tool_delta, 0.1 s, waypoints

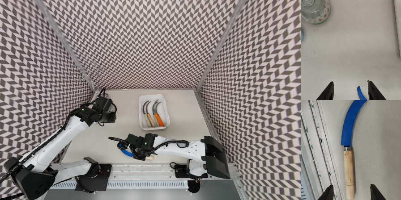R -83 681 135, -31 95 6, 16 -1 99, 46. L -270 594 329, 0 89 45, 100 1 -1, 46. Camera 798, -1 78 63, 100 1 0

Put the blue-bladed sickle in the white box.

R507495507501505501501 L500500500500500499501
